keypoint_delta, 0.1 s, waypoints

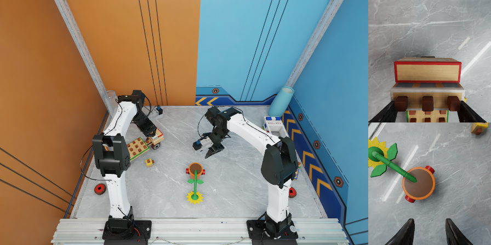R 90 731 431, -43 88 -21, -51 -5 86, 41. L -191 727 568, 19 97 15, 63 -1 -78, 77. Camera 871, -1 76 65, 100 1 0

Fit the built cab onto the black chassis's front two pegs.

R500501500497499504501499496 L495520496474500530526500466
